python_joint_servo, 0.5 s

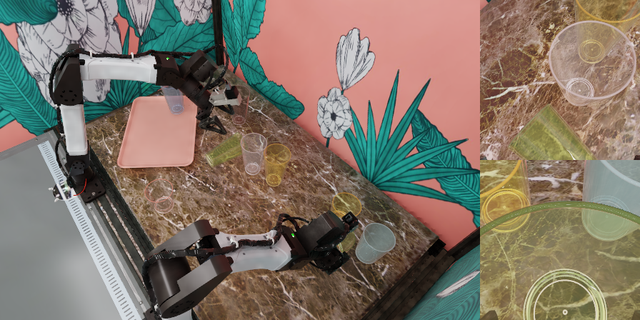R joints -11 97 56 -5 -3 -3, 440 -381 87, 69 -7 -72, -12 -99 -1, 78. L joints -19 105 90 -35 22 26, 441 83 179, 42 -55 -72, -79 -61 0, 89. Camera 39 -508 873, 38 50 -78, 79 -61 0
right.servo_j([-0.188, 1.692, 0.980, -0.081, -0.057, -0.057])
right.gripper.move(0.078)
left.servo_j([-0.338, 1.840, 1.566, -0.612, 0.380, 0.451])
left.gripper.move(0.089)

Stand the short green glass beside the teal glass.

right.servo_j([-0.297, 1.743, 1.006, -0.049, 0.001, 0.002])
right.gripper.move(0.063)
left.servo_j([-0.373, 1.964, 1.658, -0.632, 0.466, 0.544])
left.gripper.move(0.092)
